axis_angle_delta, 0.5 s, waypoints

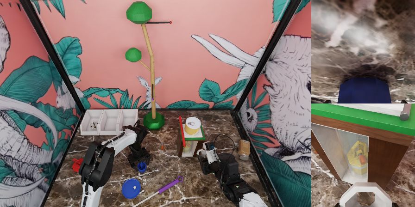R 314 -211 142, 82 29 -50, 34 -94 1, 45. L 306 104 26, -32 -19 -93, 49 -87 1, 64. Camera -48 15 882, 70 1 -71, 0 -100 -1

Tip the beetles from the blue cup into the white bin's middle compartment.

right position: 0.0 0.0 0.1; gripper: 0.0
left position: 0.0 0.0 0.0; rotation: -0.15 0.75 0.64 0.2; gripper: 0.0
